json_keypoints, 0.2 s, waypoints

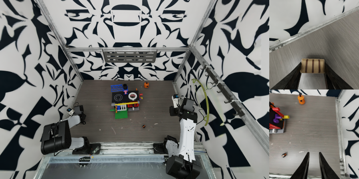R 238 -349 208, 62 4 -79, 7 -100 0, 25. L 235 455 31, 28 59 -75, 87 -49 -6, 56. Camera -129 -46 891, 63 -2 -77, -1 -100 1
{"right": {"points": [163.7, -354.3, 302.0, 236.2, -327.1, 207.6, 239.5, -371.5, 207.8]}, "left": {"points": [201.2, 383.9, 121.5, 268.0, 436.4, 28.6, 202.4, 473.5, 33.1]}}

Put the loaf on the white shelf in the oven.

{"right": {"points": [163.7, -354.2, 302.0, 236.2, -326.7, 207.8, 239.5, -371.4, 207.9]}, "left": {"points": [185.0, 360.2, 149.9, 223.7, 413.8, 48.2, 195.1, 433.3, 53.6]}}
